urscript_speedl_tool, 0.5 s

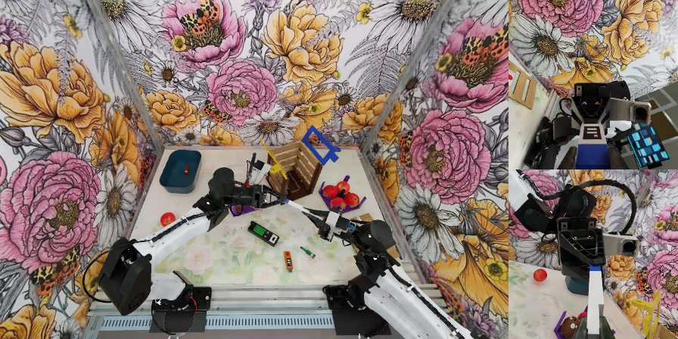R 163 572 316, -90 -19 39, 43 -43 79, 8. L 90 555 349, 100 0 -7, -3 -89 -46, 24. Camera 879, 1 77 64, 100 -1 0

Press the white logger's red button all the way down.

speedl(in_tool([-0.006, -0.010, -0.011, 0.07, -0.07, 0.07]), a=5) # right
rq_move(121) # right
speedl(in_tool([0.004, -0.010, 0.003, -0.02, 0.04, 0.15]), a=5) # left
rq_move(205) # left
